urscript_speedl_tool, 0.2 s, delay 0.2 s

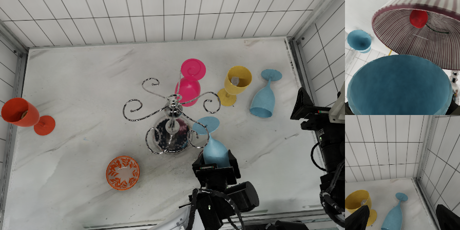R 379 492 225, 10 19 98, 99 -5 -10, 92. L 150 684 101, 17 56 81, -92 38 -7, 79. Camera 802, 2 95 32, 100 -2 0

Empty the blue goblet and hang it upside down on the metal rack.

speedl(in_tool([0.000, 0.000, 0.000, 0.00, 0.00, 0.00]), a=5) # right
rq_move(0) # right
speedl(in_tool([0.000, 0.000, 0.000, 0.00, 0.00, 0.00]), a=5) # left
rq_move(53) # left
